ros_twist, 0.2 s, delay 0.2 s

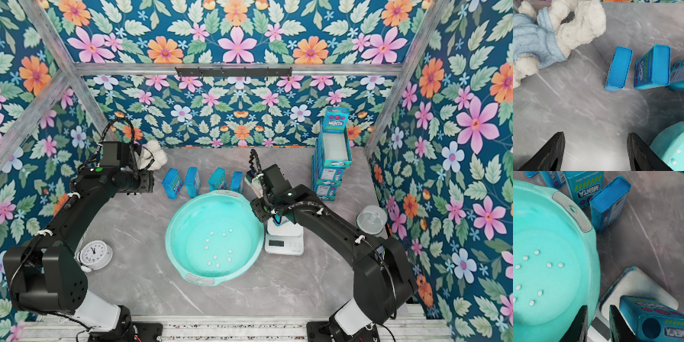R 340 -78 169, 46 32 -83, 59 -81 2, 21. L 414 306 196, 57 1 -82, 1 -100 -1, 59. Camera -112 -61 905, 63 -1 -78, -1 -100 0

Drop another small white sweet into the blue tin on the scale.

right_twist: {linear: {x: -0.014, y: 0.072, z: -0.048}, angular: {x: -0.05, y: 0.05, z: 0.24}}
right_gripper: {position: 0.022}
left_twist: {linear: {x: 0.000, y: 0.000, z: 0.000}, angular: {x: 0.00, y: 0.00, z: 0.00}}
left_gripper: {position: 0.060}
